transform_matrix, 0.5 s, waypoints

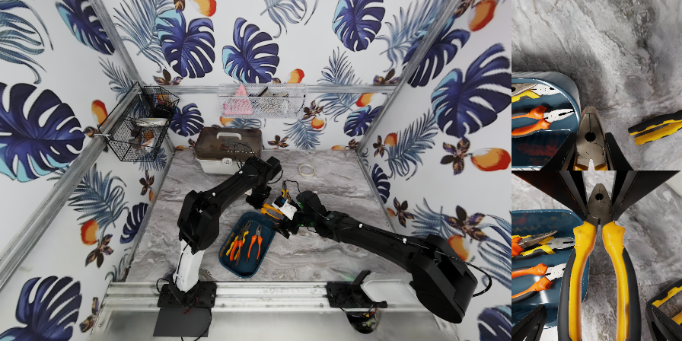R 256 -38 94, 32 64 -70, 87 -49 -6, 93. L 312 50 112, 1 3 -100, 87 -50 -1, 24. Camera -53 60 802, 62 0 -78, 0 -100 0
right matrix: 0.376 0.871 0.316 0.256 0.589 -0.488 0.644 -0.038 0.716 -0.056 -0.696 0.094; gripper: 0.093
left matrix: 0.501 0.866 0.009 0.312 0.865 -0.501 0.029 0.050 0.029 -0.007 -1.000 0.112; gripper: 0.024

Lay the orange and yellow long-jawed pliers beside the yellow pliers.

right matrix: 0.358 0.863 0.357 0.268 0.562 -0.504 0.656 -0.026 0.746 -0.035 -0.665 0.107
left matrix: 0.501 0.865 0.010 0.312 0.865 -0.501 0.028 0.050 0.029 -0.005 -1.000 0.112; gripper: 0.000
